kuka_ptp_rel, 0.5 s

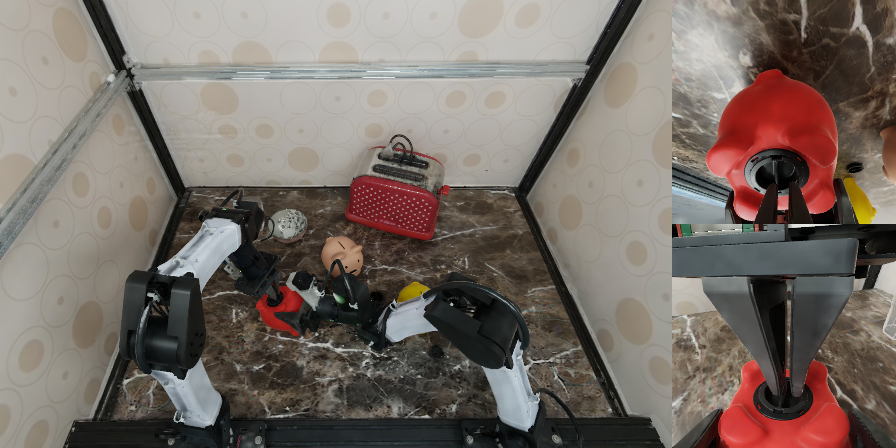R joints 55 121 58 48 -16 -4, 276 174 105, 31 92 -24, 95 -32 0, 77. L joints -9 99 76 -70 19 -70, 289 204 116, -9 -31 -94, 88 -46 7, 6. Camera -141 60 879, 64 0 -77, -1 -100 0

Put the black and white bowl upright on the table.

R: PTP_REL {A1 0.06, A2 -0.01, A3 0.04, A4 0.30, A5 0.21, A6 -0.08}
R: GRIP(36.7)
L: PTP_REL {A1 -1.13, A2 3.64, A3 8.53, A4 2.50, A5 -7.26, A6 2.89}
L: GRIP(20.6)
